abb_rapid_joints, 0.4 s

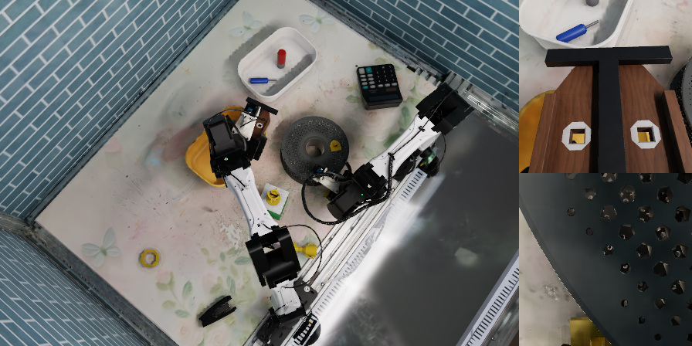R joints 79 91 46 -39 20 70, 107 -54 23, 35 4 -94, 14 -99 1, 36. L joints -28 111 91 -34 32 39, 387 -11 163, 18 -70 -69, -98 -21 -4, 84. Camera 72 344 1417, 17 -21 -96, -79 -62 0
T_ROB_R: MoveAbsJ [79.0,91.1,46.0,-38.6,20.0,69.8], vmax, fine, tool0;
T_ROB_R: g_MoveTo 36.1;
T_ROB_L: MoveAbsJ [-28.4,111.1,90.8,-34.1,31.7,39.2], vmax, fine, tool0;
T_ROB_L: g_MoveTo 83.9;

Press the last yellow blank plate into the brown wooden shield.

T_ROB_R: MoveAbsJ [78.3,91.7,46.0,-37.5,19.2,69.1], vmax, fine, tool0;
T_ROB_R: g_MoveTo 33.6;
T_ROB_L: g_MoveTo 42.6;
